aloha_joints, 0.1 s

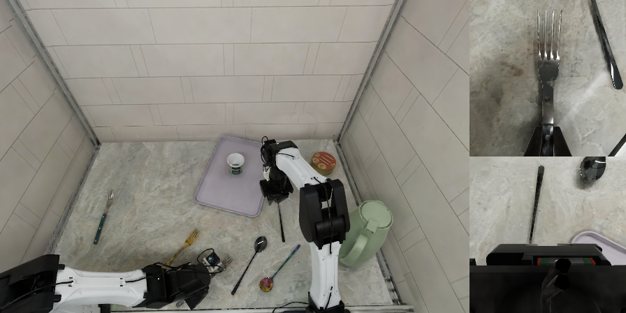R joints 13 120 99 -75 -2 4, 367 -212 79, -10 0 -99, -17 99 2, 27. L joints -73 81 32 -14 -13 -20, 115 32 24, 32 -37 -87, -77 -64 -2, 11. Camera -110 -64 889, 65 -1 -76, -2 -100 0
[-1.278, 1.417, 0.559, -0.237, -0.225, -0.356, 0.12, 0.224, 2.087, 1.736, -1.315, -0.032, 0.063, 0.29]

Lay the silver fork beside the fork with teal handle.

[-1.157, 1.223, 0.659, -0.525, -0.194, -0.318, 0.00, 0.446, 1.876, 1.549, -1.184, -0.036, -0.230, 0.36]
